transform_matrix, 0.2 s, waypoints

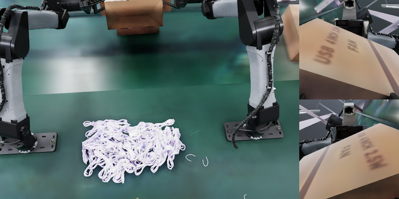R 481 -111 197, 2 100 1, 56 -1 -83, 88. L 481 104 189, 0 -100 2, -55 1 84, 85. Camera -235 -30 809, 43 -1 -90, -6 -100 -2
right matrix: 0.831 0.555 0.019 0.481 -0.020 -0.005 1.000 -0.111 0.555 -0.832 0.007 0.197; gripper: 0.088
left matrix: 0.835 -0.550 0.004 0.481 0.013 0.012 -1.000 0.104 0.549 0.835 0.017 0.189; gripper: 0.085

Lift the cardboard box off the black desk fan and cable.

right matrix: 0.868 0.497 -0.021 0.485 0.016 0.015 1.000 -0.096 0.497 -0.868 0.005 0.189; gripper: 0.087
left matrix: 0.867 -0.498 -0.028 0.486 -0.015 0.031 -0.999 0.093 0.498 0.867 0.019 0.185; gripper: 0.086
